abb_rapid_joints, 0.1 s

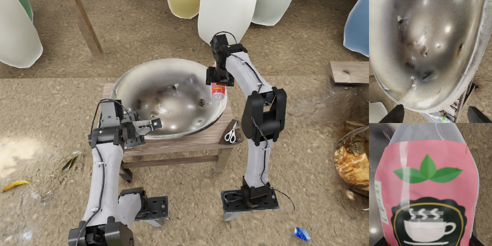R joints 10 115 109 -63 6 18, 462 -145 716, 35 -3 -94, -16 -99 -3, 65. L joints 4 55 50 -49 15 83, 260 189 732, 58 -21 -79, -82 -17 -55, 70. Camera -135 32 1394, 52 -2 -86, -8 -100 -2
T_ROB_R: MoveAbsJ [10.0,114.9,108.5,-62.9,5.8,17.8], vmax, fine, tool0;
T_ROB_R: g_MoveTo 65.3;
T_ROB_L: MoveAbsJ [3.9,55.3,49.8,-48.6,15.0,83.1], vmax, fine, tool0;
T_ROB_L: g_MoveTo 69.7;

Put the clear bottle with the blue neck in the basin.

T_ROB_R: MoveAbsJ [14.1,119.2,115.0,-68.6,8.0,22.6], vmax, fine, tool0;
T_ROB_R: g_MoveTo 62.4;
T_ROB_L: MoveAbsJ [8.9,54.4,51.6,-57.2,20.3,83.8], vmax, fine, tool0;
T_ROB_L: g_MoveTo 70.2;
